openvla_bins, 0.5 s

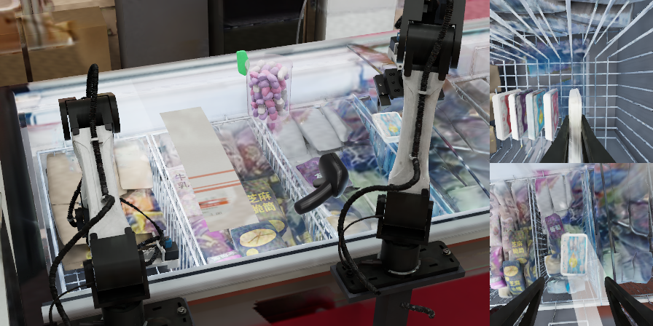R 323 -123 1665, -10 46 88, 98 -11 17, 85. L -210 269 1642, 34 69 64, 29 57 -77, 15. Camera 1351, 0 -82 -58

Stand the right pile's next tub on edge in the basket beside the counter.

128 128 128 128 128 128 233 128 137 133 127 128 128 34
